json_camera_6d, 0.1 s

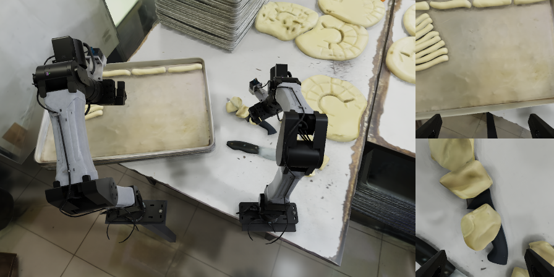R 212 -93 984, -10 24 96, 87 -45 21, 85. L -295 -124 752, 2 -1 100, 100 0 -2, 94. Camera 925, -1 -46 -89
{"right": {"position": [0.212, -0.093, 0.984], "rotation": [-0.482, -0.860, 0.164, 0.870, -0.448, 0.207], "gripper": 0.085}, "left": {"position": [-0.295, -0.124, 0.752], "rotation": [-0.004, -1.000, -0.012, 1.000, -0.004, -0.024], "gripper": 0.094}}

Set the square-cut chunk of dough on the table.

{"right": {"position": [0.209, -0.092, 0.987], "rotation": [-0.496, -0.855, 0.149, 0.859, -0.460, 0.225], "gripper": 0.086}, "left": {"position": [-0.295, -0.124, 0.752], "rotation": [-0.004, -1.000, -0.012, 1.000, -0.004, -0.024], "gripper": 0.095}}
